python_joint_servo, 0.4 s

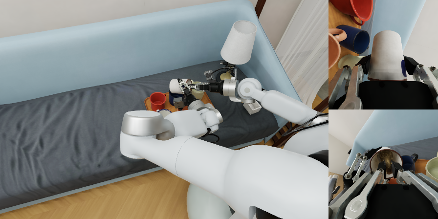R joints -42 77 -7 78 58 -24 -3, 591 104 206, 60 71 -36, 42 -67 -62, 18. L joints 2 -57 83 -89 138 -39 58, 613 127 195, 95 0 -31, 30 23 93, 75. Camera 12 406 974, 52 -17 -84, -31 -95 0
right.servo_j([-0.737, 1.345, -0.124, 1.367, 1.012, -0.415, -0.048])
right.gripper.move(0.018)
left.servo_j([0.035, -0.991, 1.446, -1.557, 2.417, -0.685, 1.007])
left.gripper.move(0.075)

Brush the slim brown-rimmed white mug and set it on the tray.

right.servo_j([-0.660, 1.260, -0.284, 1.366, 0.685, -0.268, -0.138])
right.gripper.move(0.000)
left.servo_j([0.034, -0.990, 1.448, -1.560, 2.420, -0.679, 1.004])
left.gripper.move(0.034)
